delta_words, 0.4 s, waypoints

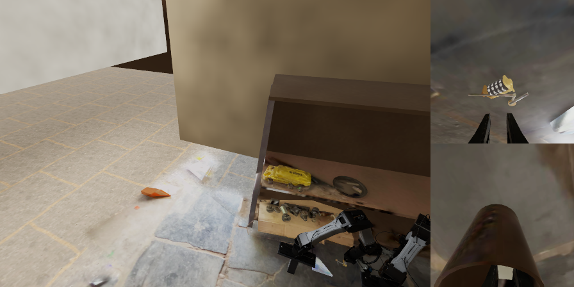R 1085 1326 710, 1 100 0, 68 -1 73, 17. L 850 1361 773, -10 97 22, -83 4 -56, 19. Camera 1417, 0 53 85, 100 0 0

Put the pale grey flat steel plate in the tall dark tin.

R left 8 down 2 near 9 tipnear 1 cw 1 tipleft 1 close 17 L left 20 down 16 near 4 tipleft 4 close 2
